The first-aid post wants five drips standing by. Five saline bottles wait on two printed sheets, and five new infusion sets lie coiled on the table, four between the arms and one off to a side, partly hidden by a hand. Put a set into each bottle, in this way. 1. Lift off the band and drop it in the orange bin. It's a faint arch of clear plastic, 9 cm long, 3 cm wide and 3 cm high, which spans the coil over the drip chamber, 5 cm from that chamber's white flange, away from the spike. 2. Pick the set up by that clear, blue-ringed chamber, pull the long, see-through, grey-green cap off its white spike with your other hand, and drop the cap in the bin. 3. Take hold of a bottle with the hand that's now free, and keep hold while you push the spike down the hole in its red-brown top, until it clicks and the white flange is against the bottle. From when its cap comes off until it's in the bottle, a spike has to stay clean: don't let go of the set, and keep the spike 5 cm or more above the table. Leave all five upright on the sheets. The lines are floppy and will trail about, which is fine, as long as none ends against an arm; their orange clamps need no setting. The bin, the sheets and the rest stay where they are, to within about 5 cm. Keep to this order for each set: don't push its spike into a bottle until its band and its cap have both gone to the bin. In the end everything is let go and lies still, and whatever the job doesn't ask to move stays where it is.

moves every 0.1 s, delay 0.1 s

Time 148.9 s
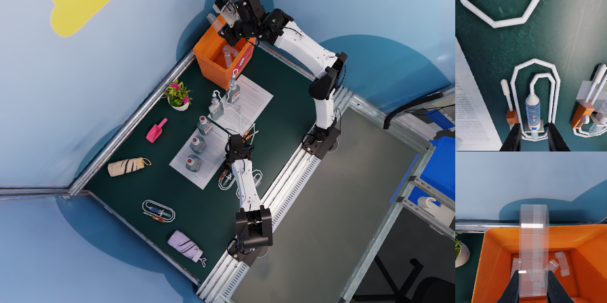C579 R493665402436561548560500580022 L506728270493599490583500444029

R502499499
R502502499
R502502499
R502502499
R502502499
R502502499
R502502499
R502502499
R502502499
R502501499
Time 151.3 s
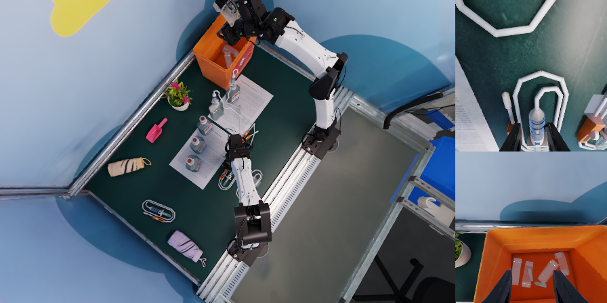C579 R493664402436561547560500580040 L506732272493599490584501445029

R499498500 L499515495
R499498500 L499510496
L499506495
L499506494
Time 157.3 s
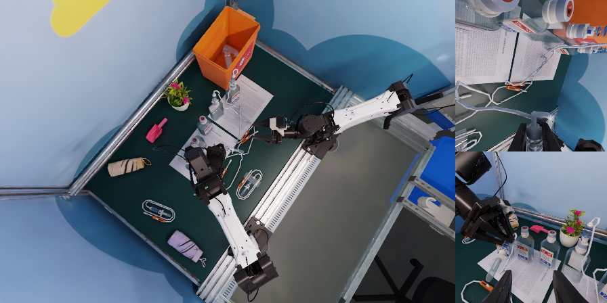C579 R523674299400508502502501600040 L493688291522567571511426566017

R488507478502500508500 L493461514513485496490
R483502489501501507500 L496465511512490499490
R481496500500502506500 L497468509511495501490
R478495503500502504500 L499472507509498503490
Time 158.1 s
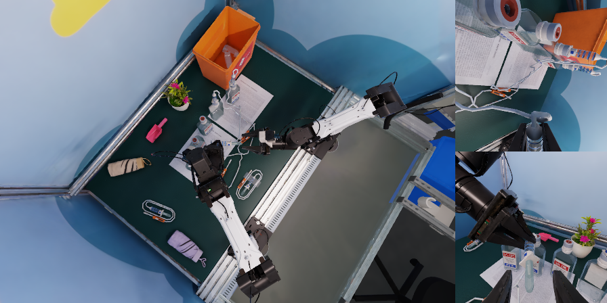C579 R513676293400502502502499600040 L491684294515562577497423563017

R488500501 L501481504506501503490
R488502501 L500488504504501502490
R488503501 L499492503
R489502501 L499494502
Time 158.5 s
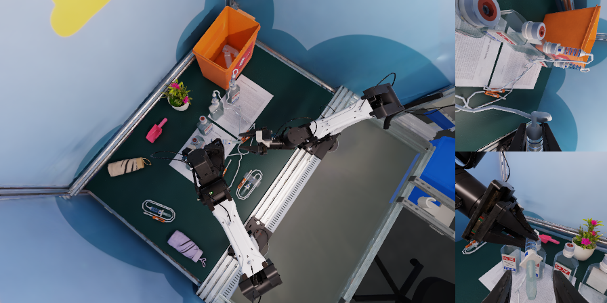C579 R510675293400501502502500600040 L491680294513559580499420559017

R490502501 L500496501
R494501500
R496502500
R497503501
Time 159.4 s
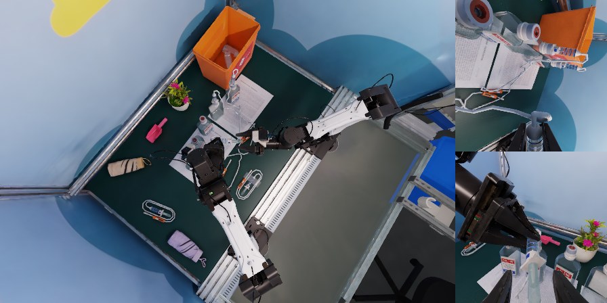C579 R507676293400501502502500600040 L491678295513558581500419558017

hold
hold
hold
hold
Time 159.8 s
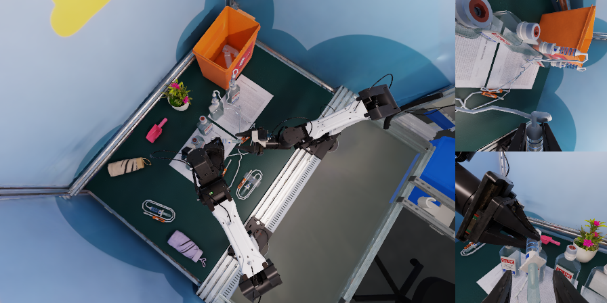C579 R507676293400501502502500600040 L491678295514558581500419558017

hold
R503502500501500500486
R505504501501500500486
R505504501500500500474
R505505501500500499481
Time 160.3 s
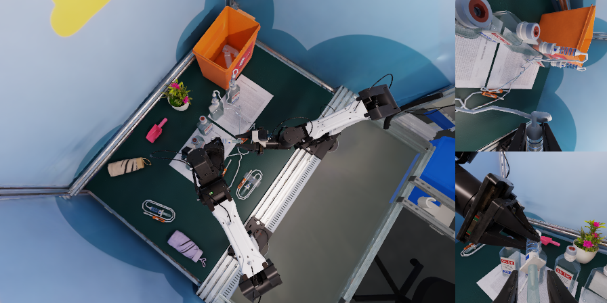C579 R507676293400501502502500600022 L491678295514558581500419558017

R505506500500500499491
R504506500
R504506501
R504506501
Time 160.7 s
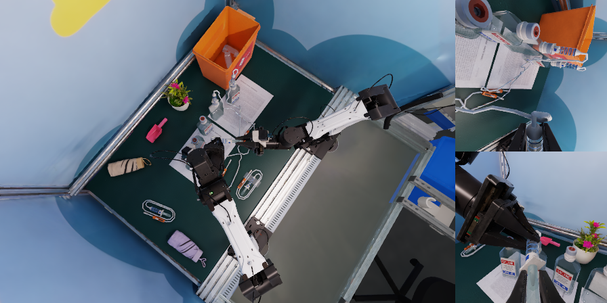C579 R507675293400500502502500600011 L491678295514558581500419558017

R505506500 L487499501500495504490
R505506500 L473498503501490509490
R506505500 L461496504501485513490
R506506501 L449493504502481516490
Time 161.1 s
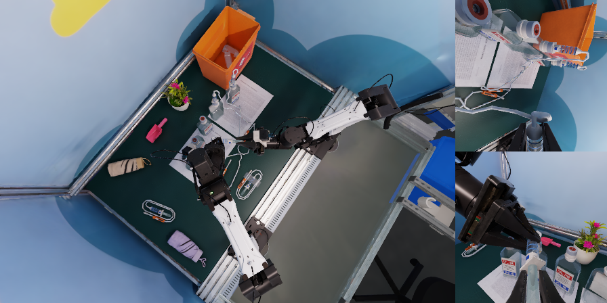C579 R507676293400499501501500600011 L491679295514558580501419558017

R509505501 L444492504502480516490
R511505502 L439492504502480517490
R515504501 L443492504502483515490
R515502499 L467497505501492508490
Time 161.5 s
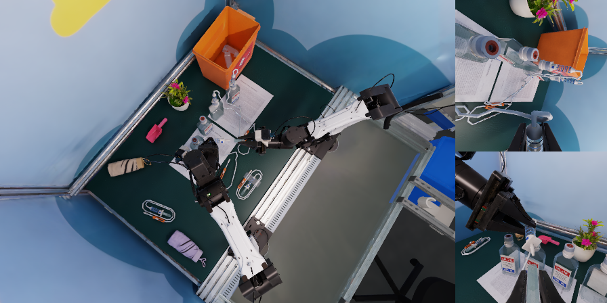C579 R510677294400500502502500600011 L481676294499558582501418558017

R521501498 L483506506499500502490
R526501499 L487510505498503498490
R519499511501502498500 L490508506499504501490
R509497524501503498500 L494506507500505505490
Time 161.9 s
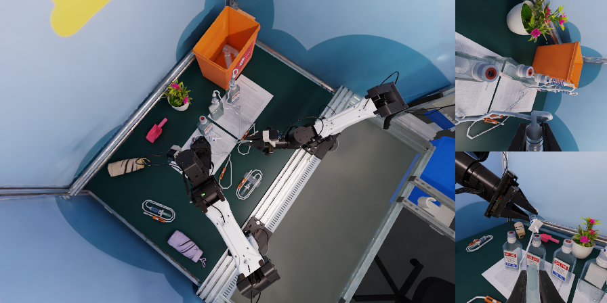C579 R516676293400499501501500600011 L475675296495556583503418556017

R501497536501504497500 L498504509501506510490
R498499541501503496500 L497502511502506513490
R498497539501501496500 L496501513503506515490
R499499524501498496500 L497503512502505512490
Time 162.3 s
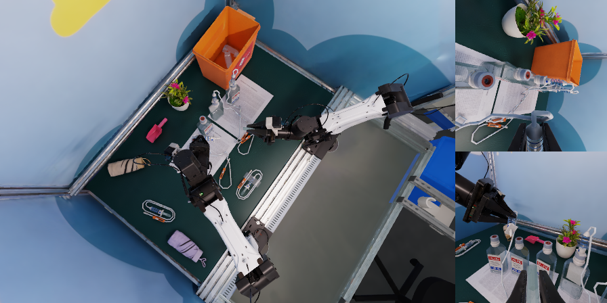C579 R517673306400499509509500600011 L474674297495554584513417554017

R498496522500498496500 L496504512502504513490
R497492525500498497500 L495506512501504514490
R496486536 L494506513502504515490
R497486526 L494508511501503512490
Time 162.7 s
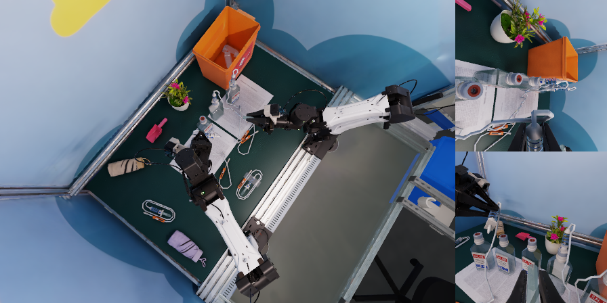C579 R517673318401503512512500599011 L475671299494550586526417550017

R496486523500497500500 L493510512501503513490
R495486524500497500500 L494511512500503514490
R494484533500499500500 L495512513501504515490
R494488526 L495513511500503512490
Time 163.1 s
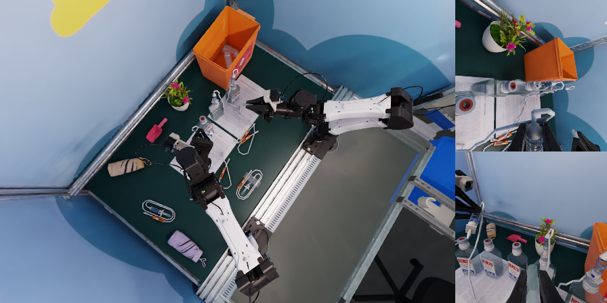C579 R517670330401502514514500599011 L474669302492546589539420545017

R492492524500497498500 L494513511500503513490
R490493527500497498500 L494512512500503514490
R489490537500499498500 L495512514501504515490
R491491526 L495513512501503512490
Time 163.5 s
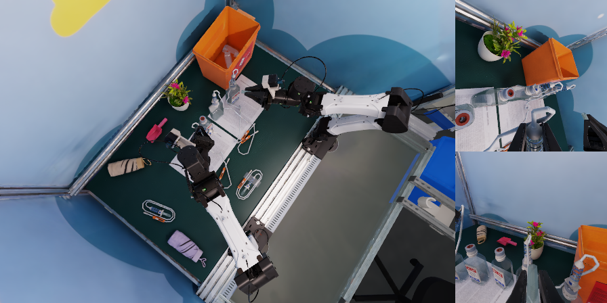C579 R515668341401503517517500599011 L474668304490542590551424541017

R490492525500498499500 L495514512501503512490
R489493528500499499500 L495514512501503514490
R486493538 L496513514501504515490
R489493529 L496513512501503513490
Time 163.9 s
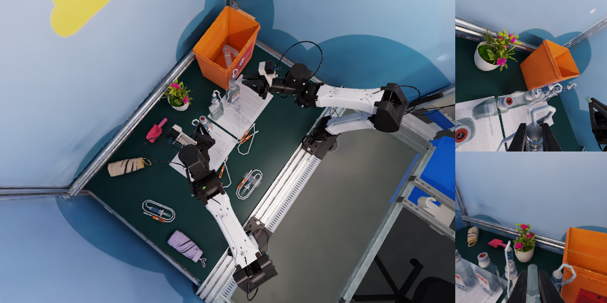C579 R513666352402504519519501598011 L473667306490538592562430536017

R488493528501499500500 L495513512501503513490
R486492530501500500500 L495513512502503514490
R483492539 L496514514502503515490
R487493530 L497515512501503512490
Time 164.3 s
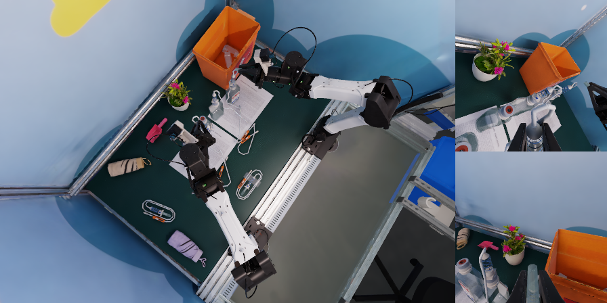C579 R509666363402505521521501598011 L473666309490534593572438531017

R487495529501500500500 L496514513501503513490
R485494531501500500500 L496513513502503514490
R481493539501502500500 L496514514502504515490
R485497532 L498515512501503512490
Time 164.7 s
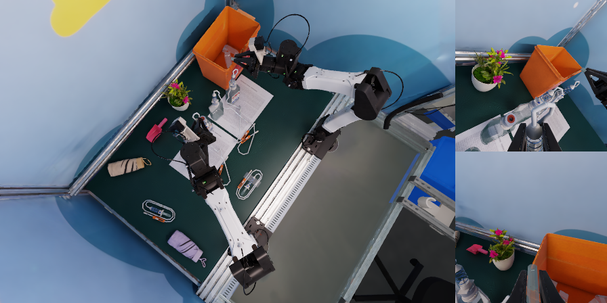C579 R505665374403505523523501597011 L473666312490530595580446526017

R485500530 L498515512502503512490
R484500533500501499500 L499515512502504513490
R481500541 L499515514502505515490
R485502532500502498500 L499516512502504512490
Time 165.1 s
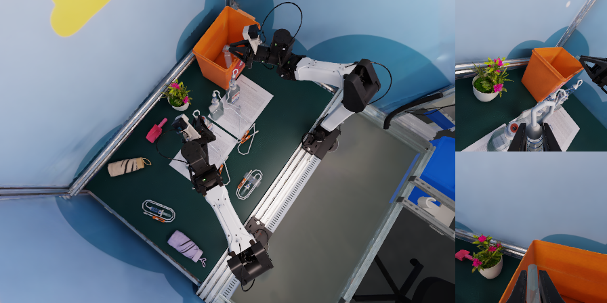C579 R500665385403504525525500597011 L472666314490526596587456521017

R486504530 L500515512502505512490
R486504528499501498500 L501514512502505512490
R485502532 L501514512502505512490
R488505529498502498500 L501515511502504510490
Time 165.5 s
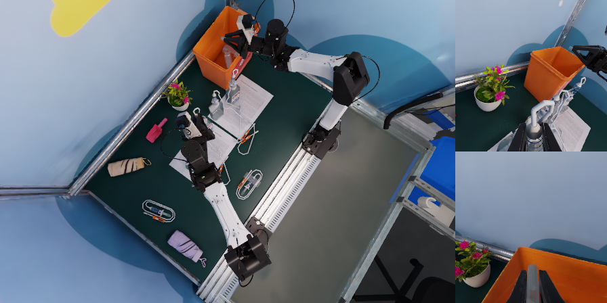C579 R496664395404504527527500596011 L472667317491523597593467517017

R490506523498501498500 L502514510501504508490
R493505515 L502514508501503506490
R495505510 L502516511501504509490
R497504506 L502516513502505512490
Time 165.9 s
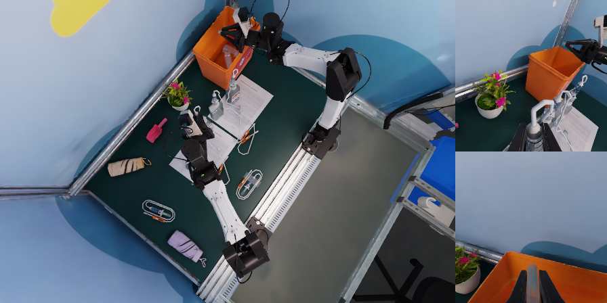C579 R494665401404504529529500596011 L471667318492520598596474513017

R497504504 L502517514502506514490
R498503504 L502516511501505510490
R498504504 L502512511502505511490
R498503504 L502510511503505512490
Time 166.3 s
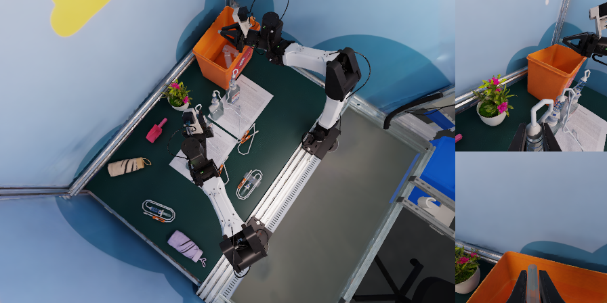C579 R493665402404505529529500596011 L472669321494518598598485508017

R499503502 L502510513504506513490
R499502501 L501511513503505512490
L501508510503504509490
L501505508502502506490
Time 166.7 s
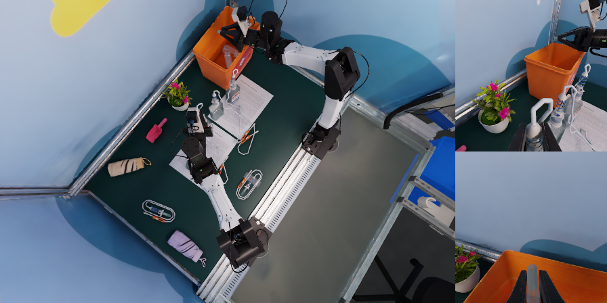C579 R493666402404506528528501596011 L472671323497516599600495503017

L501502506502502503490
L501503506
L500503506
L499504506
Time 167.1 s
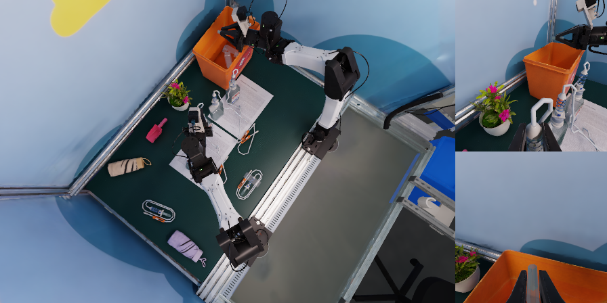C579 R493666402404506528528501596011 L472671323498515599600498502017

L500504505
L500503503
hold
hold
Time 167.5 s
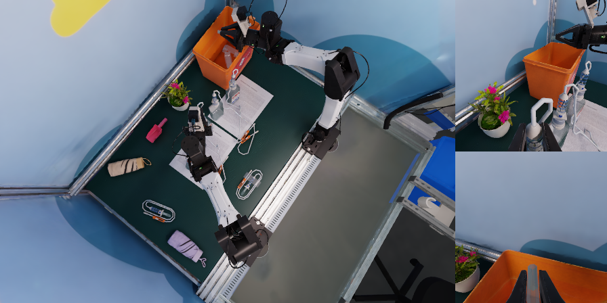C579 R493666402404506528528501596011 L472672325499514599600499501017

hold
hold
hold
hold
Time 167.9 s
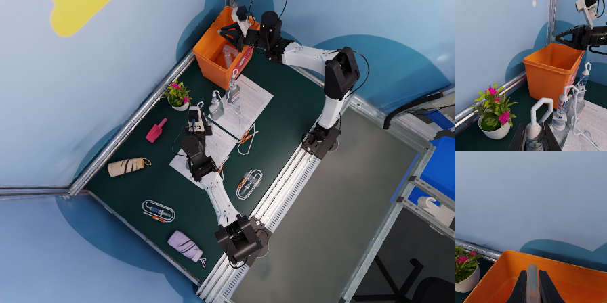C579 R493666402404506528528501596011 L472672325499513599600499501017

hold
hold
hold
hold
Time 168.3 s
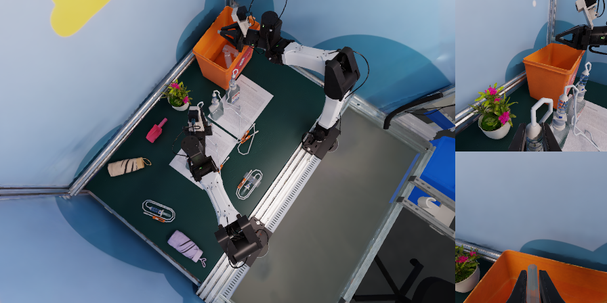C579 R493666402404506528528501596011 L472672325499513599600499501017

hold
hold
hold
hold
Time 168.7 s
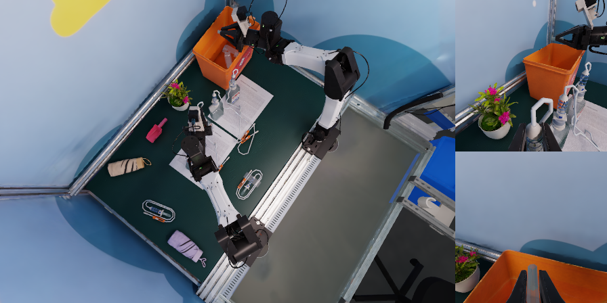C579 R493666402404506528528501596011 L472672325499513599600499501017

hold
hold
hold
hold
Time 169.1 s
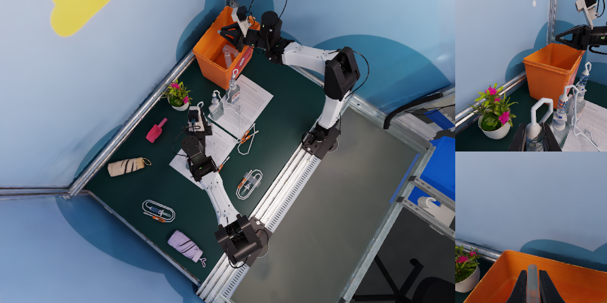C579 R493666402404506528528501596011 L472672325499513599600499501017

hold
hold
hold
hold
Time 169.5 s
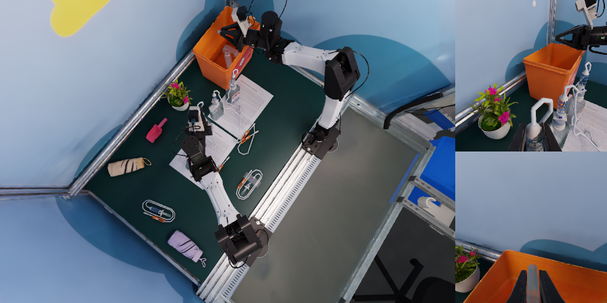C579 R493666402404506528528501596011 L472672325499513599600499501017

hold
hold
hold
hold
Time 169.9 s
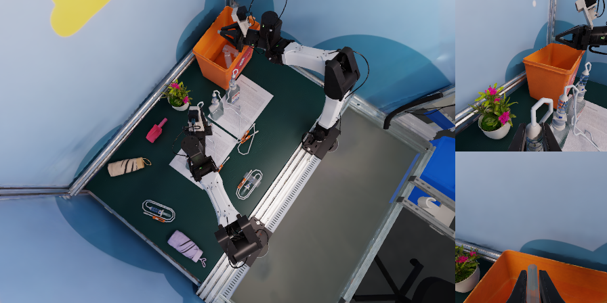C579 R493666402404506528528501596011 L472672325499513599600499501017

hold
hold
hold
hold
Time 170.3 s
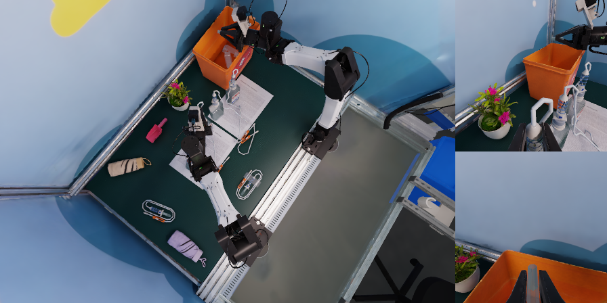C579 R493666402404506528528501596011 L472672325499513599600499501017

hold
hold
hold
hold
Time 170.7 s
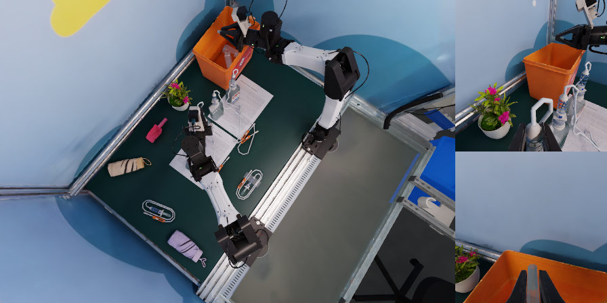C579 R493666402404506528528501596011 L472672325499514599600499501017

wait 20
R500500500500501500534
R500500500500501499534
R500500499500500499521
hold
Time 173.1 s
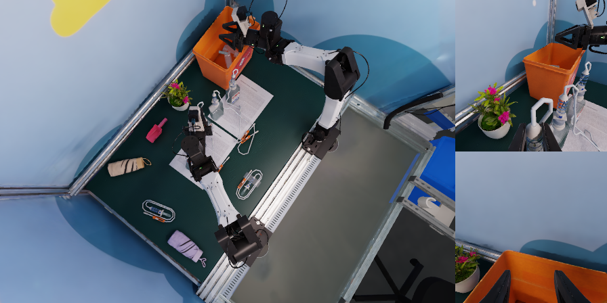C579 R493666402404506528528501596043 L472672325499514599600499501017

hold
hold
R505497489
R509493479500499500500
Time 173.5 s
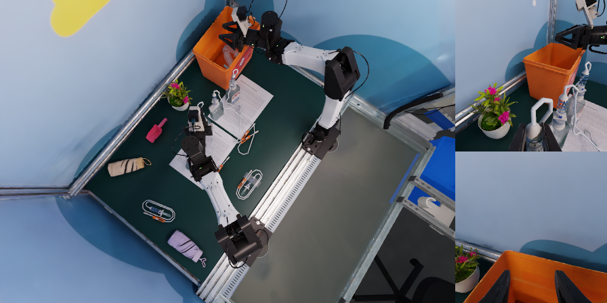C579 R493666402404506528528501596044 L472672325499514599600499501017

R515487468500498500500
R520479459
R520473454501497502500
R514479465501498502500
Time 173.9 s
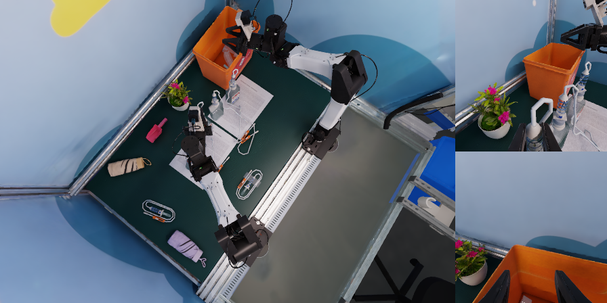C579 R497664395404507527527501596044 L472672325499514599600499501017

R514486467500498500500
R515493466499498499500
R518494458498498498500
R515491467
